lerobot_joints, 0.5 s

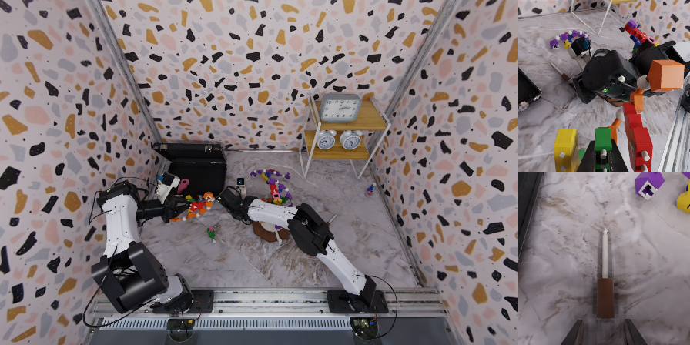R joints 56 142 113 -30 37 46, 403 121 31, 72 0 -69, 0 -100 1, 30. L joints 31 80 69 -85 62 72, 255 288 240, 42 -79 -44, -72 -59 38, 11. Camera -129 62 879, 64 -2 -77, 0 -100 2
{"right_j1.pos": 56.1, "right_j2.pos": 142.3, "right_j3.pos": 113.1, "right_j4.pos": -30.0, "right_j5.pos": 36.6, "right_j6.pos": 45.5, "right_grip.pos": 32, "left_j1.pos": 31.3, "left_j2.pos": 80.1, "left_j3.pos": 68.6, "left_j4.pos": -84.5, "left_j5.pos": 62.4, "left_j6.pos": 72.4, "left_grip.pos": 12}

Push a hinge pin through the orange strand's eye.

{"right_j1.pos": 54.6, "right_j2.pos": 145.7, "right_j3.pos": 114.8, "right_j4.pos": -27.0, "right_j5.pos": 35.2, "right_j6.pos": 44.3, "right_grip.pos": 33, "left_j1.pos": 31.3, "left_j2.pos": 80.1, "left_j3.pos": 68.6, "left_j4.pos": -84.5, "left_j5.pos": 62.4, "left_j6.pos": 72.4, "left_grip.pos": 0}
